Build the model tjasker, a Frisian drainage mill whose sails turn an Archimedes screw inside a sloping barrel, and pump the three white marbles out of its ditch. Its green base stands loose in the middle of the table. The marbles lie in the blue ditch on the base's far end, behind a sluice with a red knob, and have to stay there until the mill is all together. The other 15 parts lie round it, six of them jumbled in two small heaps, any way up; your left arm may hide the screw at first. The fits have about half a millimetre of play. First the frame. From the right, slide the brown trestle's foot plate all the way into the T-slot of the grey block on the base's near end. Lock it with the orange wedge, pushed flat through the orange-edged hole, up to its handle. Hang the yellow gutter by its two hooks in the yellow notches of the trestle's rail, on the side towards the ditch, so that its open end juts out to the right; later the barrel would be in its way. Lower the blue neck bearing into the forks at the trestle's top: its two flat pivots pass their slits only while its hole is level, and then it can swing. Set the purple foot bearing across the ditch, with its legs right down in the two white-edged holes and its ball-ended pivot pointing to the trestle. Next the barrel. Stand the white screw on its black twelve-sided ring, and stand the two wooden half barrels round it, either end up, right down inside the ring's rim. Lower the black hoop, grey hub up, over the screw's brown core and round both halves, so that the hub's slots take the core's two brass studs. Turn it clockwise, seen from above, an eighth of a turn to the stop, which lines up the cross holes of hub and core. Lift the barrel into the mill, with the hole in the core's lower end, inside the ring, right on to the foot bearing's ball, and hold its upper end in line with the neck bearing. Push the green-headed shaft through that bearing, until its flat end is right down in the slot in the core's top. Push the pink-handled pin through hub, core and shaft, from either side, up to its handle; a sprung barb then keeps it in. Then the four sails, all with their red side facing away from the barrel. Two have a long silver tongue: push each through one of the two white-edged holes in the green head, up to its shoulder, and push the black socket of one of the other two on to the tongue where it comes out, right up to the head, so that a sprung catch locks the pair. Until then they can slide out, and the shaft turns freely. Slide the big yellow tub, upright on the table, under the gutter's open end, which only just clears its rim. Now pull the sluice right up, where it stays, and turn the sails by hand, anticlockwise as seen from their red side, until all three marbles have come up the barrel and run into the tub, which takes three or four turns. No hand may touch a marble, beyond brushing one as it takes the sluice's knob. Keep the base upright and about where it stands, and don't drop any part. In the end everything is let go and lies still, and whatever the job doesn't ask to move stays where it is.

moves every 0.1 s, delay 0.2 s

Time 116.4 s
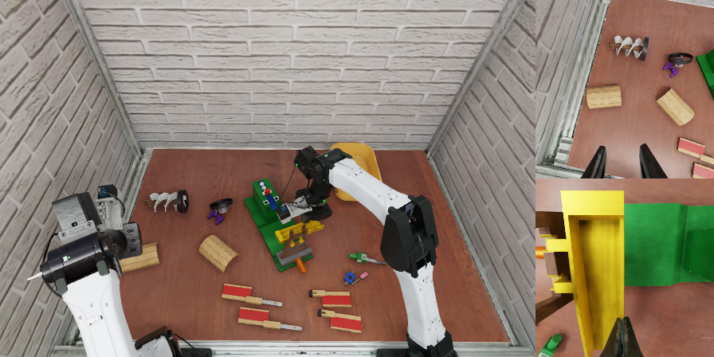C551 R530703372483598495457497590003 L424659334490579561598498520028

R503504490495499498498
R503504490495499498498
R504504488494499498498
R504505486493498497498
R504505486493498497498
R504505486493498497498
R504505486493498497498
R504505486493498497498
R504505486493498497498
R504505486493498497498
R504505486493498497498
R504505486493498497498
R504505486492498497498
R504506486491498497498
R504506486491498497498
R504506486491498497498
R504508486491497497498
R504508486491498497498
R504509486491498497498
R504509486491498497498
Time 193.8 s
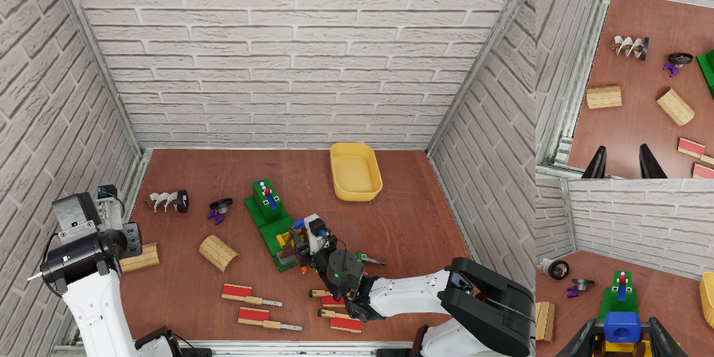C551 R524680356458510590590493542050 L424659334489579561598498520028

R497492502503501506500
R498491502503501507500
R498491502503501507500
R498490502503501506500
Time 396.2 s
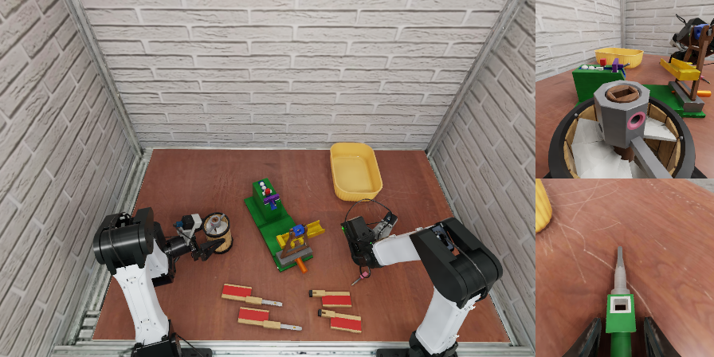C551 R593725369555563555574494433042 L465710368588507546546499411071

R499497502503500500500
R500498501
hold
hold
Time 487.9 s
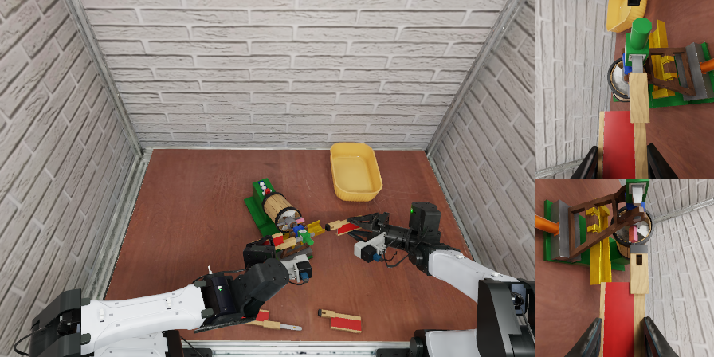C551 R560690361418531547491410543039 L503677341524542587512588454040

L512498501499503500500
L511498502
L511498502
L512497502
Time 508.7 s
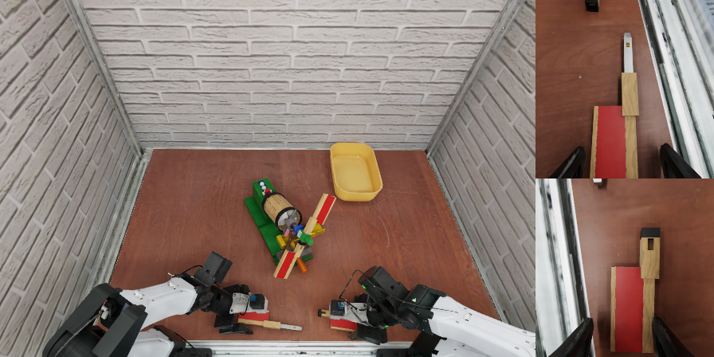C551 R558723305462592504512501599056 L492725310567573487487494401065

R498504507503501499500 L501504506504499501500
R499502507503501499500 L501503505504500502500
R498500507503501499500 L500503505504500502500
R499499507503501500500 L500503504503500502500
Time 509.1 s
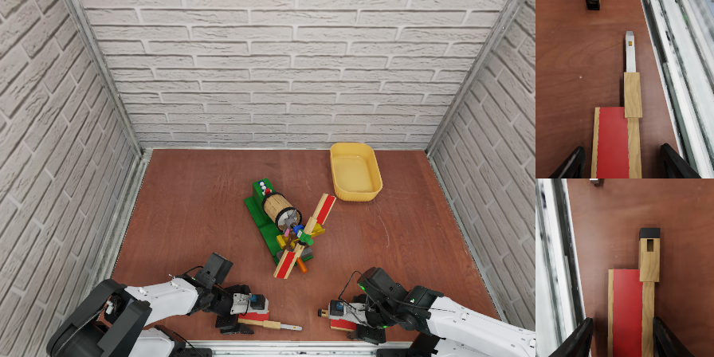C551 R558725306462592504512500599056 L492726311567573488487495401065

R499499507503501500500 L500503504503500502500
R499499506503501500500 L499503503503500502500
R499499505503501499500 L499502503
R500500505 L498502502
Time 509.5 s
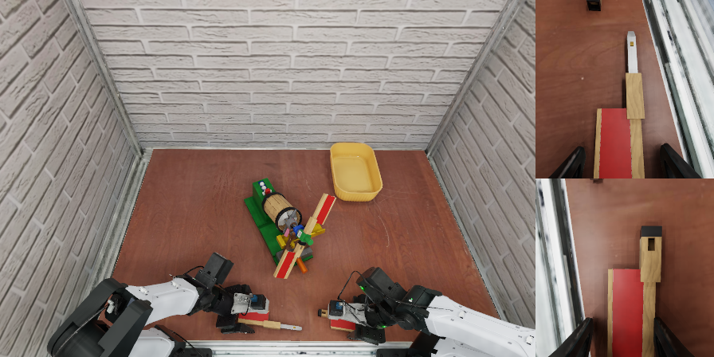C551 R557725306462593504512501599056 L493726312567573489487497401065

R499500503 L498502501
L498502500
L498502500
L498501500
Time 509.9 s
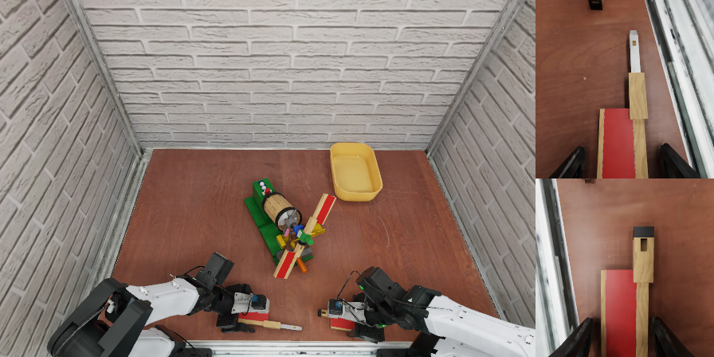C551 R558725307463593506513498599056 L493726312567574490487498401065

L498501499
L498501499
L498501499
L499501499
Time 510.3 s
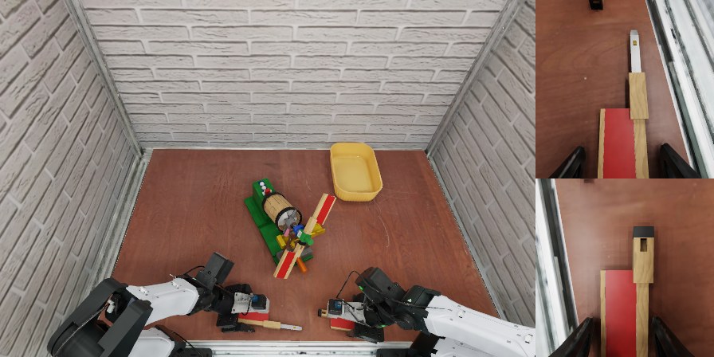C551 R558725307463593507513498599056 L493726312567574490487498401065

hold
R500499501500500501495 L499500500499500501495
R500499501500500501495 L499500500500500501495
R500499500500500501492 L500500500500500500492
R499499500500499501492 L500500500500500500492
R499499500500499501492 L500500500500500500492
R499499500500499501492 L500500499500500500492
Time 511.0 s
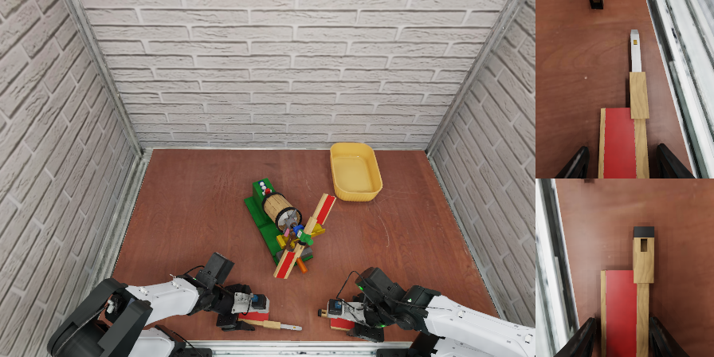C551 R557725307463593507513498599049 L493726312567574490487498401056

R499499500500499501492 L500500499500500500492
R499499500500499501492 L500500500500500500492
R499499500500500501492 L500500500500500500492
R499499500500500500492 L500500500500500500492
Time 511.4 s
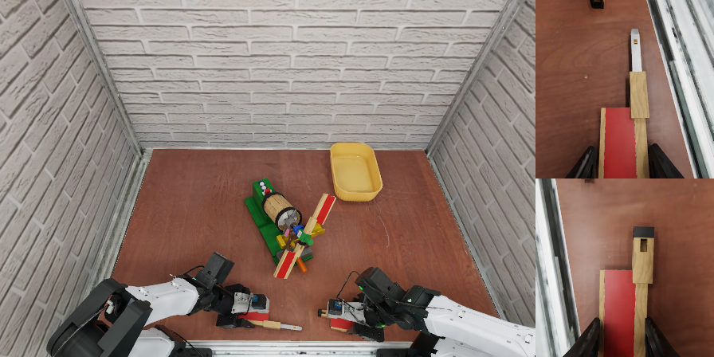C551 R557725307463593506513498599041 L493726312566574490487498401045

R500499500500500500495 L500500499499500500492
R500500500500500500506 L500500499499500500495
L500500499500500500495
R500494501 L500494501500499500506
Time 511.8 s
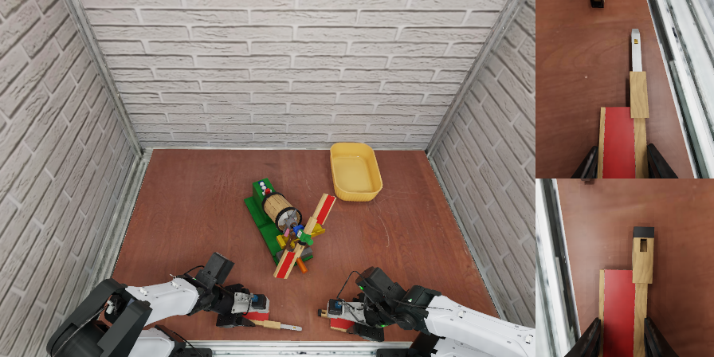C551 R557725307463593506512498599040 L493726312566574490487499401040

R500488502 L499487502
R496479509502499503500 L497474505501499501500
R495474514504498505500 L496462510503500501500
R493479519506496507500 L493452513505501502500
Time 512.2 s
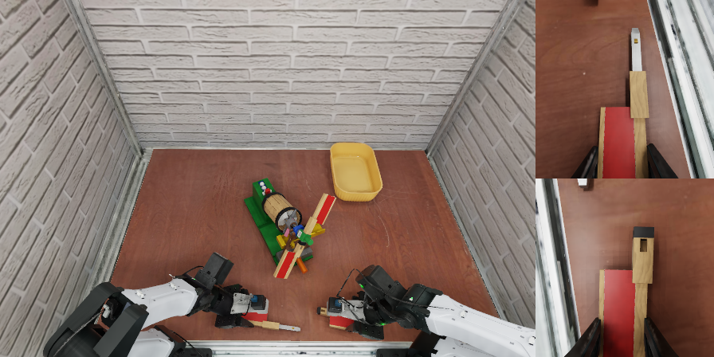C551 R556722308461592508513497599040 L491726312564576490488497401039

R492485521508494508500 L488451511506502503500
R491491522509492508500 L484456506505503505500
R489491525511492508500 L480459500504504506500
R488488528514491509500 L479458498505504507500
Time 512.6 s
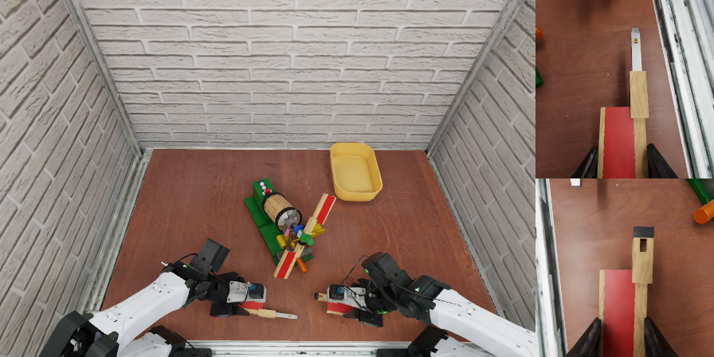C551 R554715315454588514512491599040 L488713317560580497490503401039

R487486531515492510500 L478456498507504507500
R489488523513493508500 L486467497505504504500
R490486527515493508500 L489468504509505505500
R492484533518492508500 L490467512512505506500
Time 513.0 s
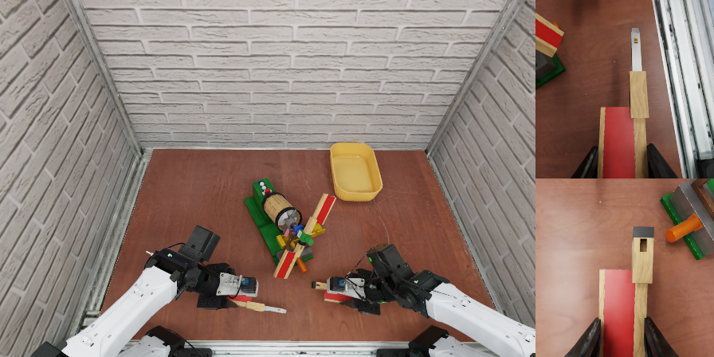C551 R553713323447583520508481598040 L481701318552586501488508401039

R495486530515494507500 L495468516513504504500
R495484532518493507500 L498465524517504504500
R496481534520492507500 L498466528519503505500
R497485528517494506500 L500469526517503503500
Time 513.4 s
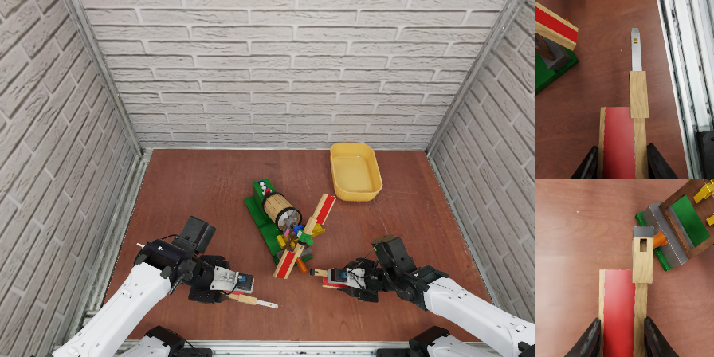C551 R552710331441576528505469595040 L477693320543590507484516403039

R499484529519493505500 L502466528518502503500
R500482530521493504500 L502464530519502504500
R501485527518494503500 L504466528517502502500
R503483528519494503500 L503461530519501502500
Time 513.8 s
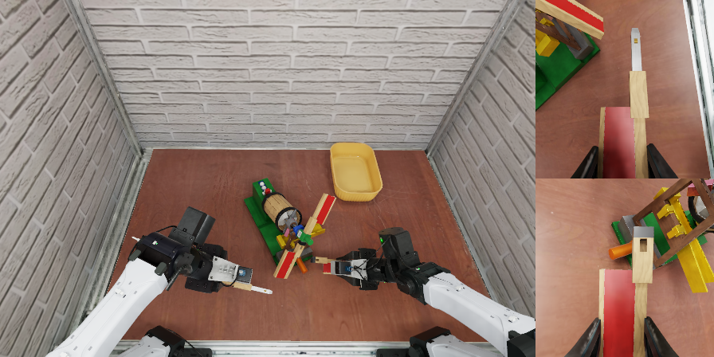C551 R553707340436567537503454589040 L475686327536591520481528406039

R504481529521494502500 L502459531520501503500
R505483526519495502500 L503460528519501502500
R506483525520495501500 L503457529520501503500
R508483525521495501500 L503455529521500503500
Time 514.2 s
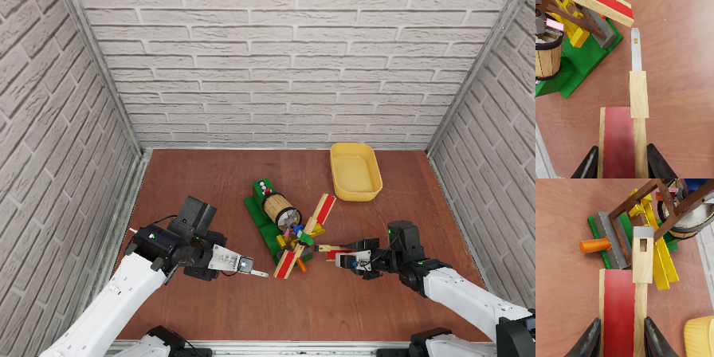C551 R555703348434559546501440580040 L474677334529590534477540411039

R508484523519496500500 L504456528520500502500
R510483524520496499500 L513456529521502502500
R511481525522496498500 L522456531522505503500
R509484521519496498500 L523461528520505502500
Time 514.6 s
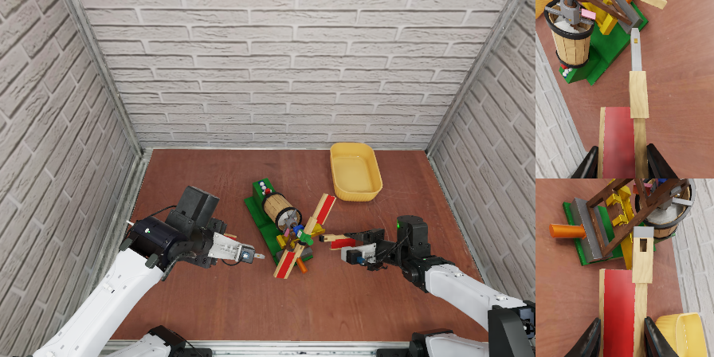C551 R558700355432551553499427568040 L473667340522586547474551418039

R504486516517496498500 L529469525518506500500
R500488511514497498500 L532476520515507498500
R500489509512498498500 L537479517514508497500
R501492508510499499500 L535479517513507495500
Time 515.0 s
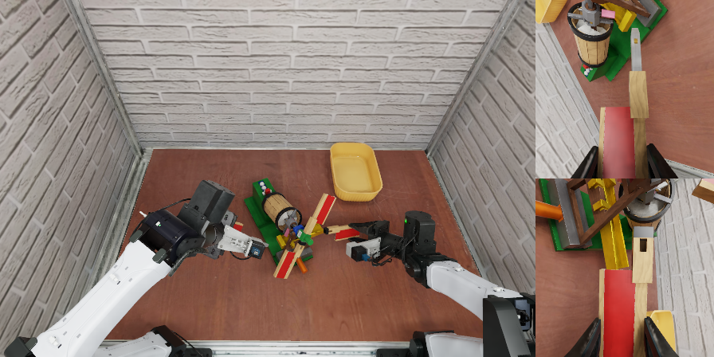C551 R561696361432542559496416555040 L478662345518581556464558427040

R501495506507499499500 L528477515512504493500
R499497504505500500500 L524478514510503492500
R497499501 L523480512509503492500
R496500500 L524481511508503492500
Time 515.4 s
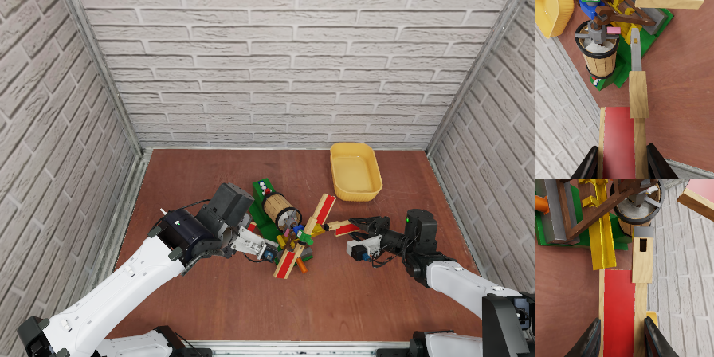C551 R561693362431538562493412546040 L485663346518579558456560433040

R496502500501500500500 L524481510508503492500
R495503499 L523482510508502492500
R496503499 L520481509507502491500
R497504499 L520482509507501491500
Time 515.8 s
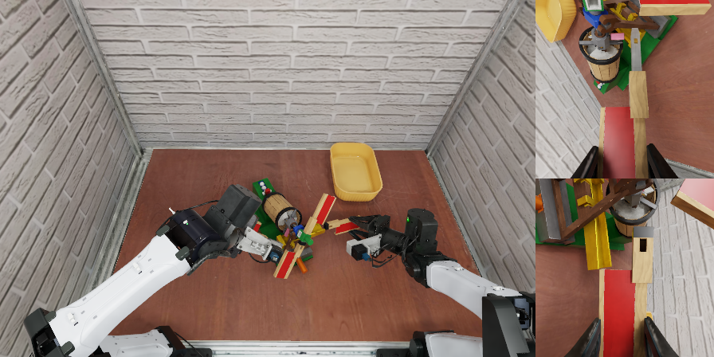C551 R561692363431536563493410544040 L488663347519578559454560435040

R498505499 L520483509506501491500
R498505499 L519483508506501491500
R499505500 L516483508505501490500
R500505500 L514481508506500490500
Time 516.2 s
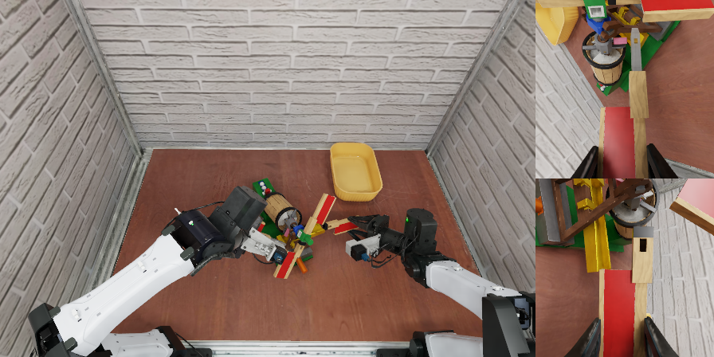C551 R560692363430535562493410543040 L491663347519578560452561437040

R501506499 L514481507505500490500
R501506499 L513482507505500490500
R500504499 L513482507505500490500
L512483506505501491500
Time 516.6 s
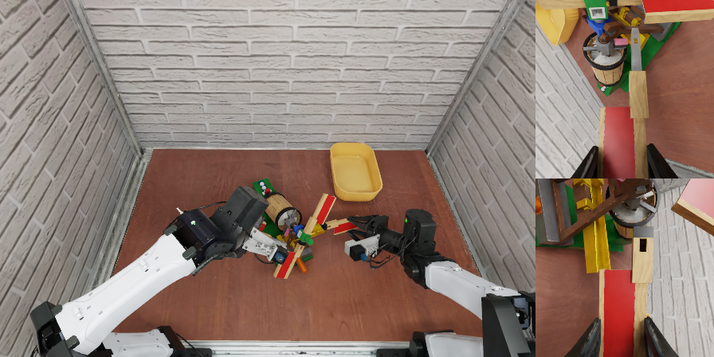C551 R560692363431535563493410543040 L491663348519577561453561437040

L510485505504501492500
L507490502502501495500
L504494500501501497500
L501497499
